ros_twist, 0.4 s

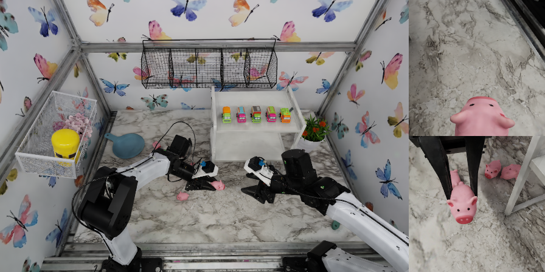R 220 -82 205, 33 74 -58, 91 -41 0, 53. L 247 28 138, -22 -86 -47, -96 26 -3, 22. Camera -126 68 872, 63 -1 -77, -1 -100 1

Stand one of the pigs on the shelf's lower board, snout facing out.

right_twist: {linear: {x: -0.017, y: 0.004, z: -0.018}, angular: {x: 0.01, y: -0.01, z: 0.09}}
right_gripper: {position: 0.053}
left_twist: {linear: {x: -0.007, y: -0.018, z: 0.012}, angular: {x: -0.08, y: -0.01, z: -0.09}}
left_gripper: {position: 0.017}
